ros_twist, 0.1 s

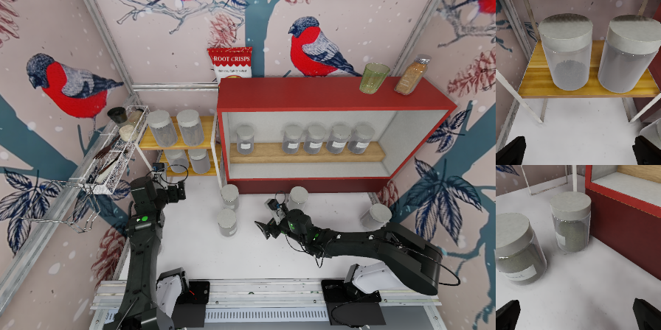R 250 -4 127, 62 67 -40, 73 -68 -1, 91. L 321 354 256, 90 0 -44, 0 -100 0, 92. Camera -123 66 883, 65 0 -76, -1 -100 0

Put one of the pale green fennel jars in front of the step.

right_twist: {linear: {x: -0.081, y: 0.114, z: -0.045}, angular: {x: -0.03, y: 0.05, z: 0.24}}
right_gripper: {position: 0.092}
left_twist: {linear: {x: 0.000, y: 0.000, z: 0.000}, angular: {x: 0.00, y: 0.00, z: 0.00}}
left_gripper: {position: 0.092}
